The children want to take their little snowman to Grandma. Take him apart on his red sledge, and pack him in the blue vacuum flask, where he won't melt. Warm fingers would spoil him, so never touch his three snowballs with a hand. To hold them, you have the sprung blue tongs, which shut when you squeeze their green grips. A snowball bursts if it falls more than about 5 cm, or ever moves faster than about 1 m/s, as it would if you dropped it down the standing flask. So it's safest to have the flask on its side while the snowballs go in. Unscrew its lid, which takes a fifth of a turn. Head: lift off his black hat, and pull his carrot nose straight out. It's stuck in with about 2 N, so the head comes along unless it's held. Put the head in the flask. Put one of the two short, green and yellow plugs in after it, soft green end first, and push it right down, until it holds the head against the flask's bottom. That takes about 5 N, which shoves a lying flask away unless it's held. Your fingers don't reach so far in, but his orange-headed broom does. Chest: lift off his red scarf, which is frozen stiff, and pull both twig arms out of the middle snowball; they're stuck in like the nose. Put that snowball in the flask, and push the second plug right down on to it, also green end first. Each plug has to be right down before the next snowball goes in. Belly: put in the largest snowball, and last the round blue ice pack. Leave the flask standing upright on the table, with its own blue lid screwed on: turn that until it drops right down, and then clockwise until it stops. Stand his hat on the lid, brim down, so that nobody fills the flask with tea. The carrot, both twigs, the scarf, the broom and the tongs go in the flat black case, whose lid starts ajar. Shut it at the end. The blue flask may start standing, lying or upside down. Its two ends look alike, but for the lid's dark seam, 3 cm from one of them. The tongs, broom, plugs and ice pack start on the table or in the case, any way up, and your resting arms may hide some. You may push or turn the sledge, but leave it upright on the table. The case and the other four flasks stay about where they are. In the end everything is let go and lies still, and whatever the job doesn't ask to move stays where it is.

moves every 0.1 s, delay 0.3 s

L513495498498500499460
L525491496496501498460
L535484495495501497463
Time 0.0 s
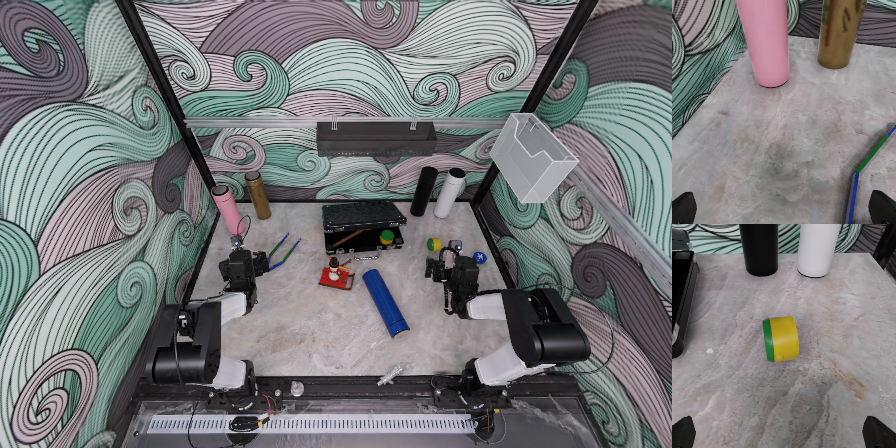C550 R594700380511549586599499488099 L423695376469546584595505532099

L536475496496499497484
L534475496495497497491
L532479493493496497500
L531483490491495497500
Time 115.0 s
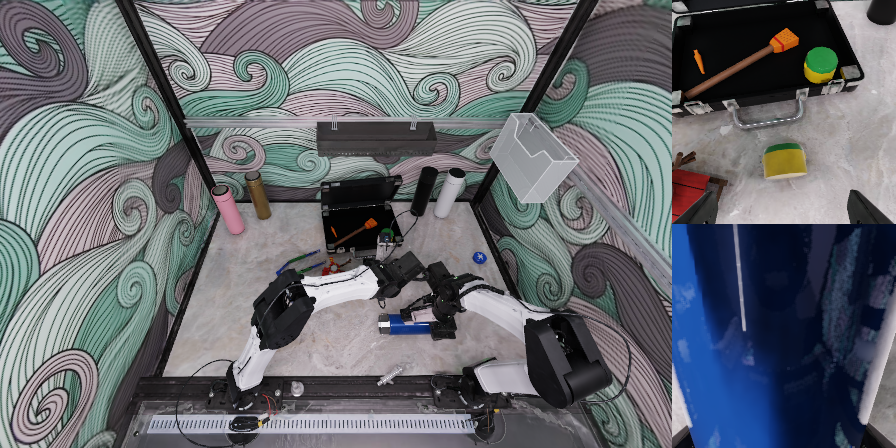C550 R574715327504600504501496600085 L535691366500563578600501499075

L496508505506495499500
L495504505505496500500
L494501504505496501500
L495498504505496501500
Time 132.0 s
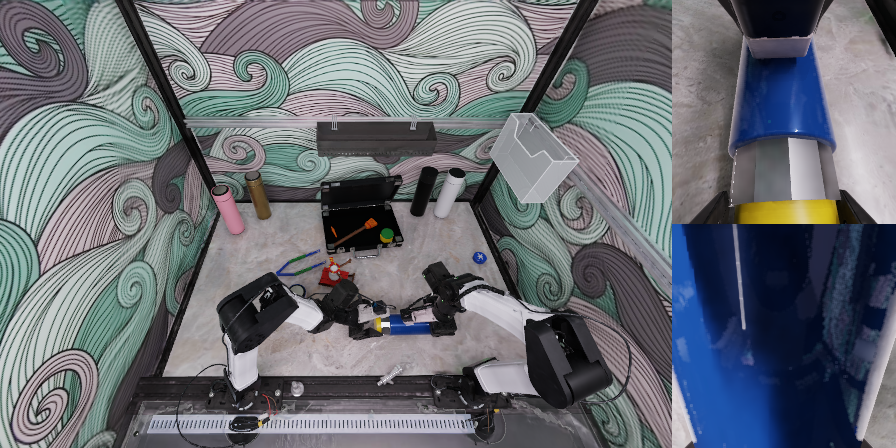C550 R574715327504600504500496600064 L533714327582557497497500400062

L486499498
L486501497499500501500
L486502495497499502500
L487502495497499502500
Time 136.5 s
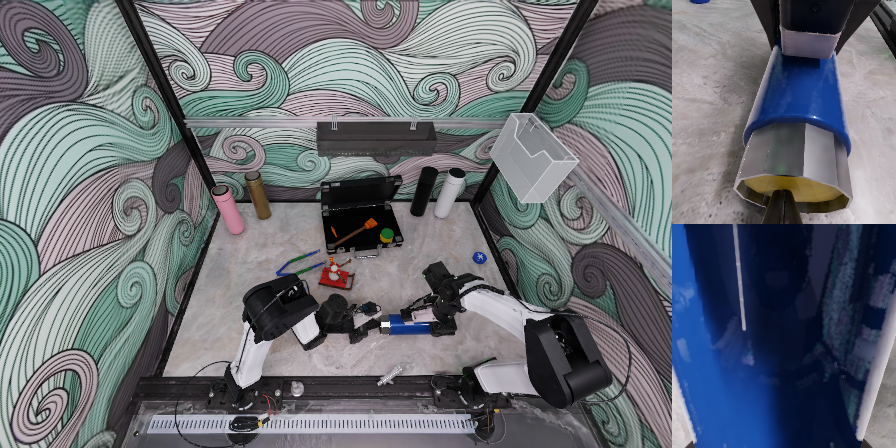C550 R574715327504600504501496600064 L535716327592538509512495401002

L511500503502499499500
L506497503503500498500
L504495503504500497500
L502492502504501496500
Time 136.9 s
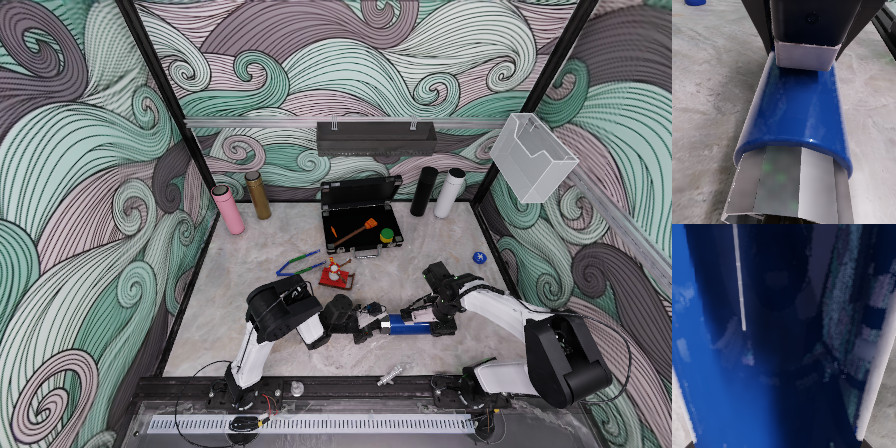C550 R574715327504600504501496600064 L538716327592538509512495401002

L503492502504501496500
L503492501504501497500
L503493501504501497500
L503493502504500497500
L503493502503500497500
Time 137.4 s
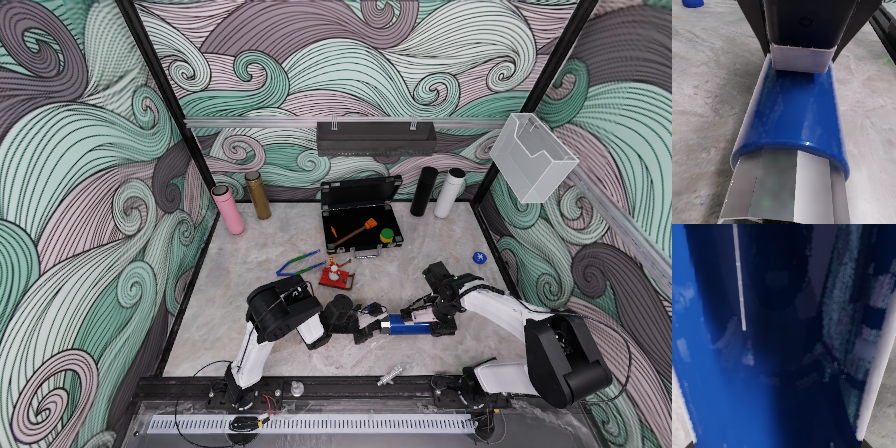C550 R574715327504600504501496600064 L538715327592538508511496401002

L503493502503500497500
L503494502503500497500
L503494502503500497500
L503495502502500498500
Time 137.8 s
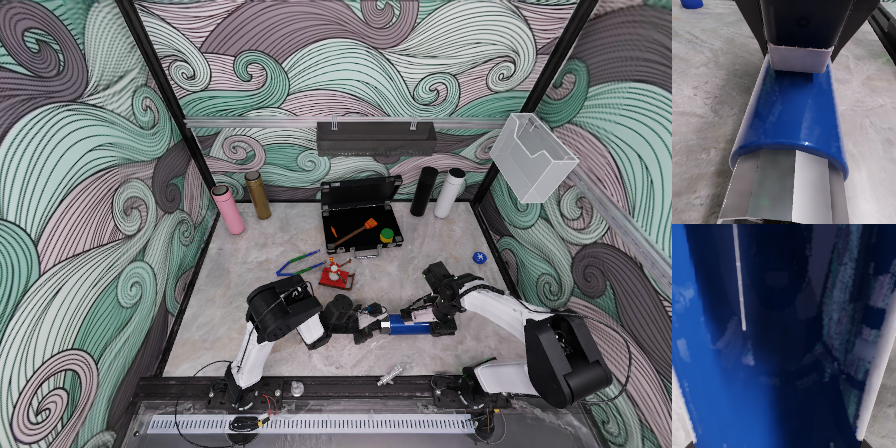C550 R574715327504600504501496600064 L538715327592538508510497401002

L502498501
hold
hold
L489497501501500499522
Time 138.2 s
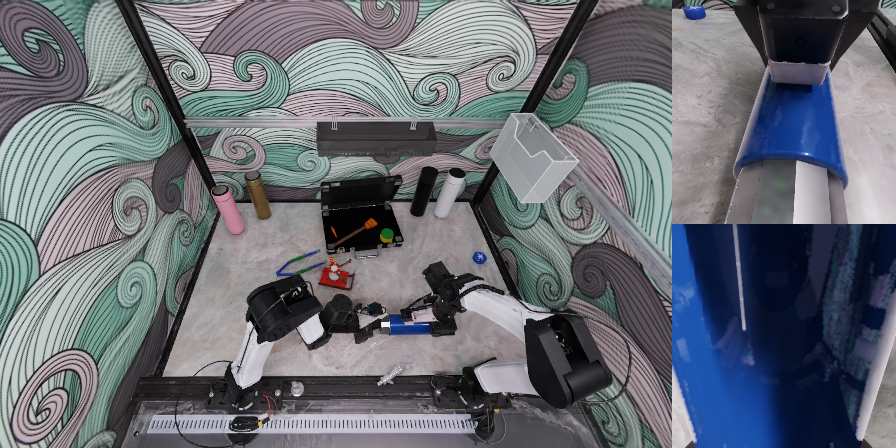C550 R574715327504600504501496600064 L538714327593536509510499401002

L476495502502501498522
L465493499499501501513
L462491496496501504500
L472478502497501504500
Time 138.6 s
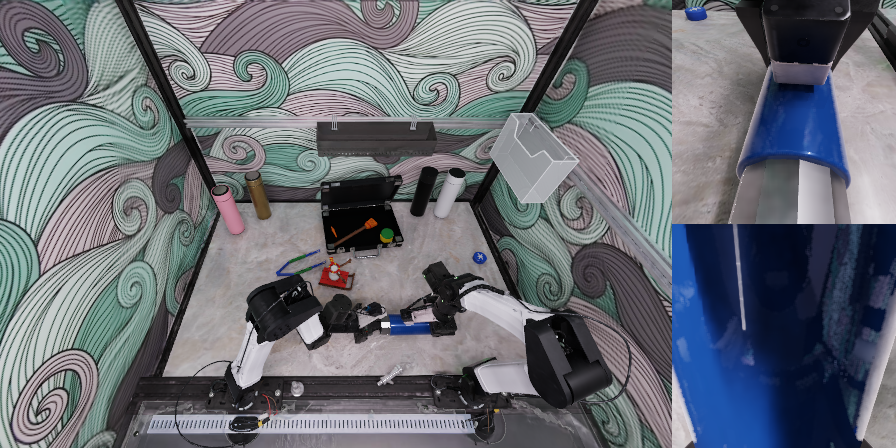C550 R574715327504600504500496600064 L536714327593535510510499401023

L479473508497500505500
L481476514496497507500
L481482516494496510500
L481487517492496512500
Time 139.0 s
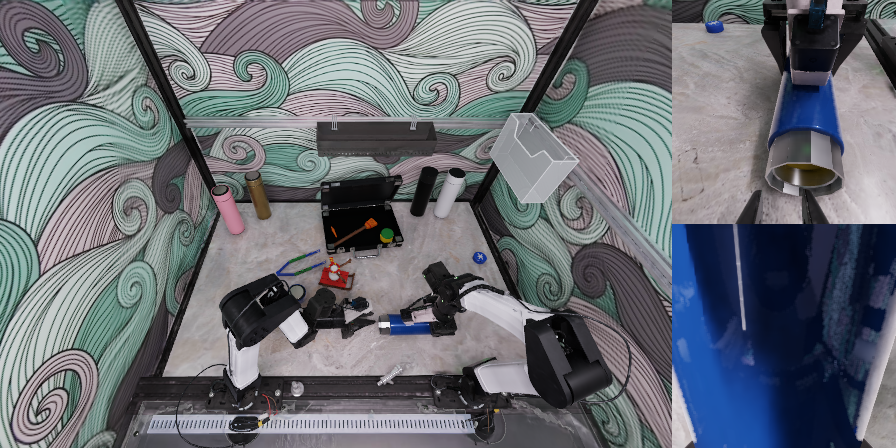C550 R574715327504600504500496600064 L527703331594532513512503401023

L481490517490495513500
L481491517490495514500
L481491517489495514500
L481492520489495514500
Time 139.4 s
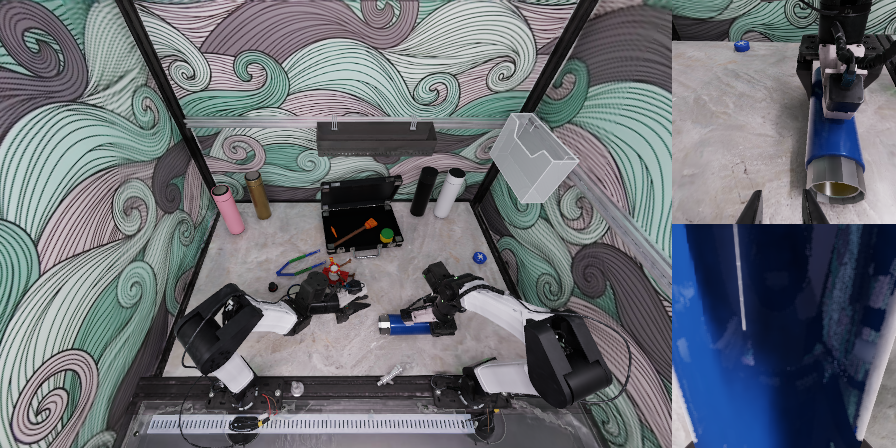C550 R574715327504600504500496600064 L523691339592534519518505402023

L480492522489495514500
L479496523489494514500
L478497524489494514500
L478501525488494515500
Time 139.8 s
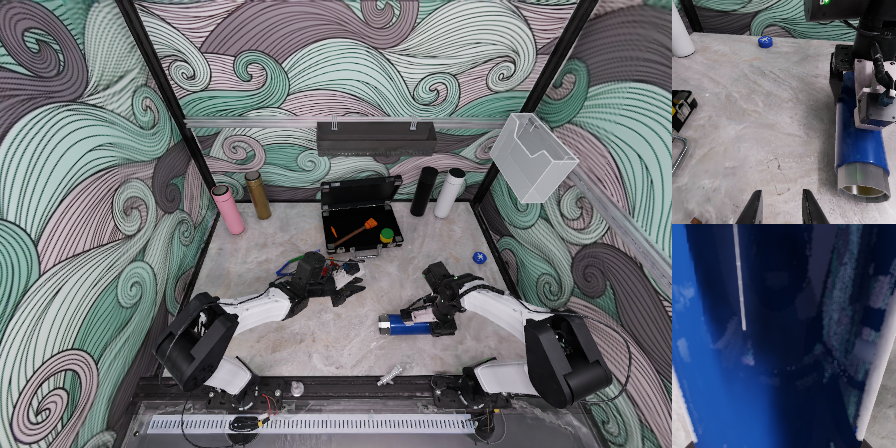C550 R574715327504600504500496600064 L519682348588541524525504403023

L479504528488493515500
L479513531487493516500
L477519531486492516500
L476520532487492517500
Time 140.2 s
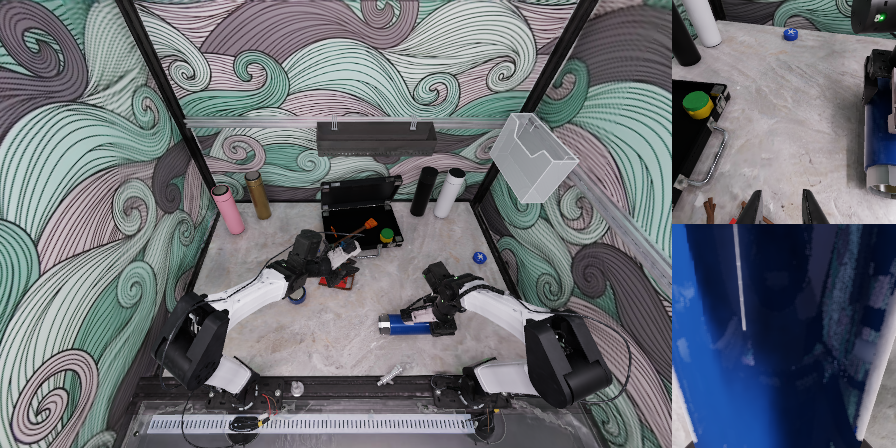C550 R574715327504600504500496600064 L514674359583548529531503405023

L476519532487491516500
L477518532488491516500
L477519532488491516500
L477524531488491516500
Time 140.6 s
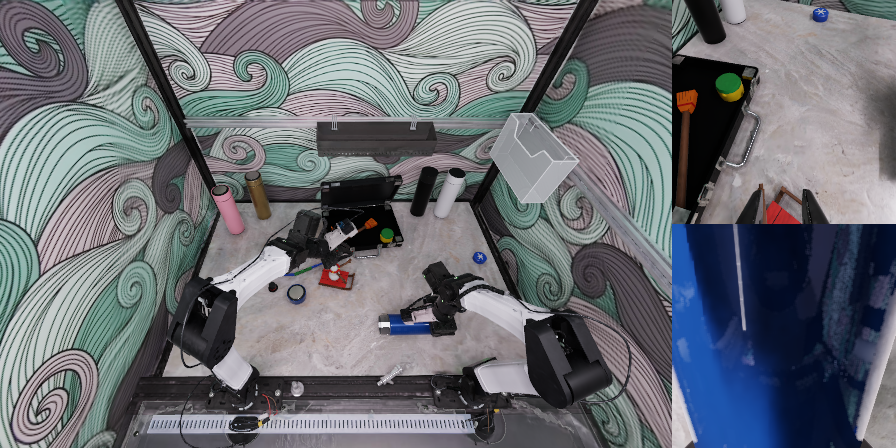C550 R574715327504600504500496600064 L510674372575559531538501407023

L478528530487491516500
L478534528487491515500
L479538527487491515500
L480542524487492514500
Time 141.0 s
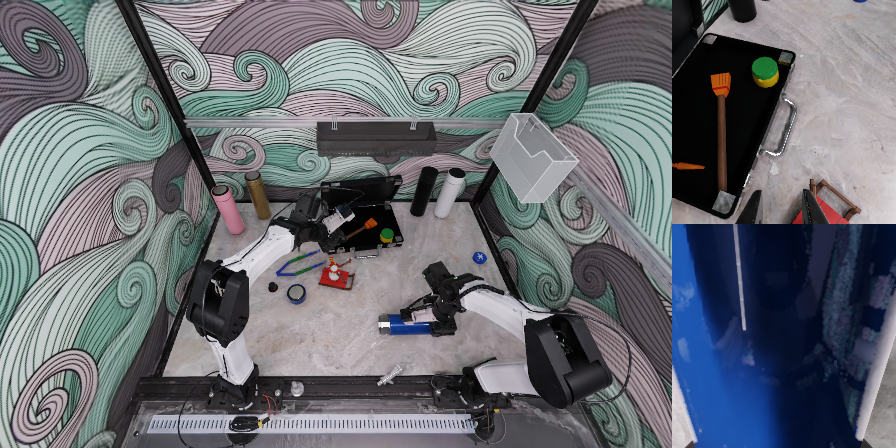C550 R574715327504600504500496600064 L505675385565567535545502411023

L482544522487493514500
L485547519488493513500
L486548515489494512500
L487539507490495510500
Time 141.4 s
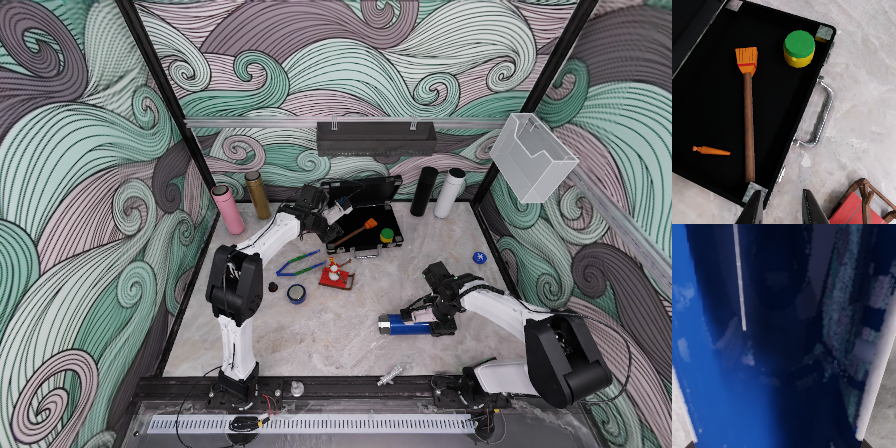C550 R574715327504600504500496600064 L502683396556575534551501414023

L488534505491495508500
L488529506492495507500
L489528507492496507500
L489529505492496507500
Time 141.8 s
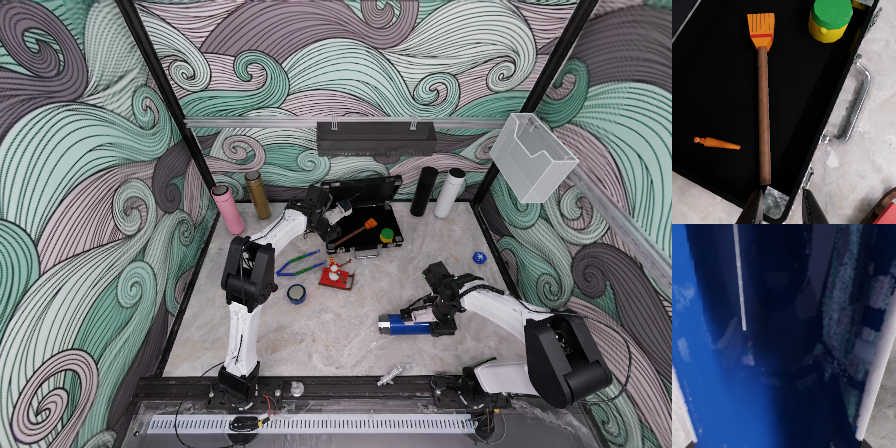C550 R574715327504600504500496600064 L501694401549581532554501416023

L490525500492496506500
L490523497492496506500
L491521498492497505500
L491521499492497505500
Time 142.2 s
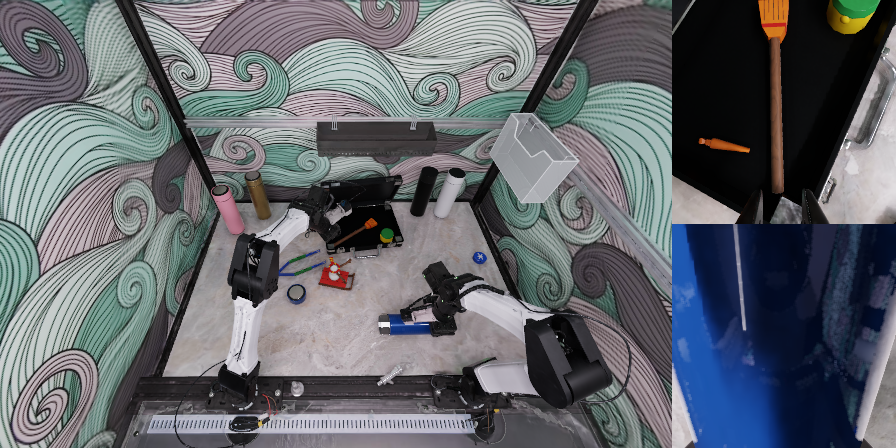C550 R574715327504600504500496600064 L500698405546583532556502417023

L491523498491497505500
L490524497491496505500
L490523497492496505500
L490521496492497505500
